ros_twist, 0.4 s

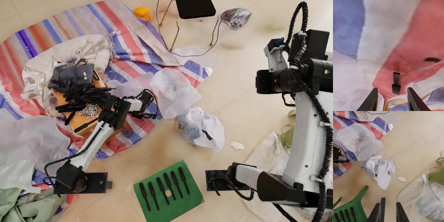R 276 -352 309, 47 0 -88, 2 -100 1, 20. L 448 144 -339, 23 24 -94, -93 34 -14, 40. Camera -33 -48 837, 38 0 -92, -2 -100 -1

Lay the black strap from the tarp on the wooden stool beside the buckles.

right_twist: {linear: {x: 0.000, y: 0.000, z: 0.000}, angular: {x: 0.00, y: 0.00, z: 0.00}}
right_gripper: {position: 0.020}
left_twist: {linear: {x: 0.002, y: -0.001, z: -0.032}, angular: {x: -0.01, y: -0.01, z: 0.01}}
left_gripper: {position: 0.040}
